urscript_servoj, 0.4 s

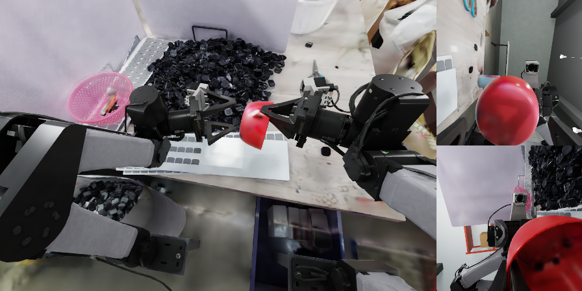R joints 7 74 35 23 -62 77, 302 -38 220, 33 93 -12, -8 -10 -99, 5. L joints -5 96 30 62 69 -90, 319 45 170, 26 -96 -5, 7 -3 100, 92. Camera 56 5 553, 43 13 -90, 13 -99 -8
servoj([0.1265, 1.2988, 0.6109, 0.4015, -1.0881, 1.3379]) # right
rq_move(241) # right
servoj([-0.0896, 1.6798, 0.5247, 1.0873, 1.2076, -1.5625]) # left
rq_move(1) # left

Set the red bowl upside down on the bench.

servoj([0.1298, 1.2843, 0.6145, 0.4378, -1.1050, 1.3499]) # right
rq_move(255) # right
servoj([-0.1057, 1.6681, 0.4906, 1.2022, 1.2176, -1.6107]) # left
rq_move(0) # left
